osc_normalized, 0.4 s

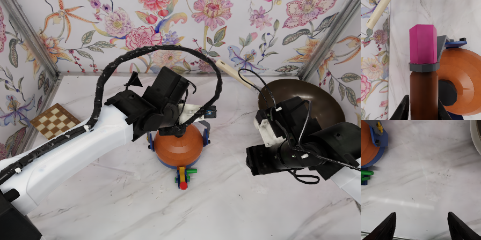R 248 -215 180, 34 6 -94, 18 -98 0, 70. L 378 0 199, 56 -33 -76, -82 -8 -56, 32. Camera 8 8 696, 58 -1 -81, 0 -100 1

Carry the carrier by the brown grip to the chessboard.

[0.000, 0.000, 0.000, 0.000, 0.000, 0.000, -0.50, -0.003, -0.003, 0.000, 0.000, 0.000, 0.000, 0.34]
